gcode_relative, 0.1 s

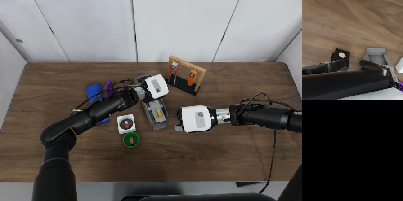R 351 -106 116, 25 8 -97, -28 96 0, 27, tips -46 134 168, -43 176 166, -39 123 101, -55 122 97, -76 121 92. L 486 14 86, 22 16 -96, 28 -96 -9, 9, tips 27 143 171, 25 167 171, 27 120 107, 46 120 106, 66 124 106. Camera 71 40 828, 47 -2 -88, -4 -100 0

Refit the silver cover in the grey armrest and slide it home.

T1 G91 G1 X0.0 Y0.0 Z0.0 A0.0 B0.0 C0.0 S24.3
T2 G91 G1 X0.0 Y2.3 Z-3.4 A-1.5 B-0.4 C0.1 S0.0
